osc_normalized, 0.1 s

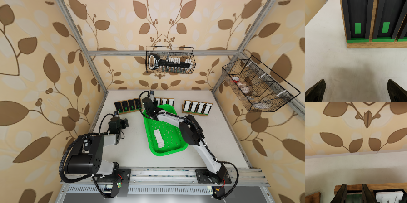R 533 76 136, 96 -7 -26, -8 -100 -3, 24. L 361 340 43, 80 19 -56, 22 -97 -2, 94. Camera -47 61 792, 63 1 -77, 1 -100 -1

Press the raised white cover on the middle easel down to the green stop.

[0.000, -0.003, 0.087, -0.004, -0.001, -0.001, 0.50, 0.000, 0.000, 0.000, 0.000, 0.000, 0.000, -1.00]
